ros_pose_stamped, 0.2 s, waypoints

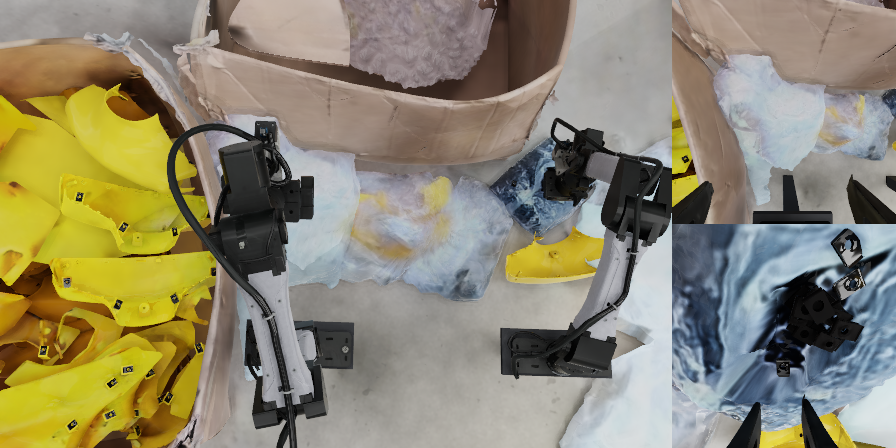R 395 -346 86, -4 1 -100, 0 -100 -1, 27. L 268 305 617, 48 -1 -88, 0 -100 1, 92. Camera 58 195 1504, 17 1 -99, 3 -100 0
right_pose: {position: {x: 0.3947, y: -0.3464, z: 0.0857}, orientation: {x: -1.000, y: -0.001, z: 0.021, w: 0.005}}
right_gripper: {position: 0.0266}
left_pose: {position: {x: 0.2679, y: 0.3052, z: 0.6172}, orientation: {x: 0.969, y: 0.001, z: 0.246, w: 0.007}}
left_gripper: {position: 0.0918}

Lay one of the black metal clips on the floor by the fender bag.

right_pose: {position: {x: 0.4060, y: -0.3483, z: 0.0817}, orientation: {x: -1.000, y: -0.001, z: 0.009, w: 0.004}}
right_gripper: {position: 0.0260}
